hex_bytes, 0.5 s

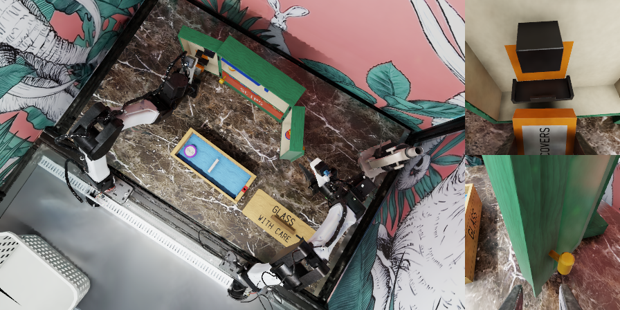R 237 1074 102, -58 38 73, 78 0 62, 29. L -139 1168 448, 38 53 76, 89 1 -46, 46. Camera 1229, 0 99 12, 100 0 0

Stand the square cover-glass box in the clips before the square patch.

800800800800800800ACF7F97FC8047FB80B7FC91E
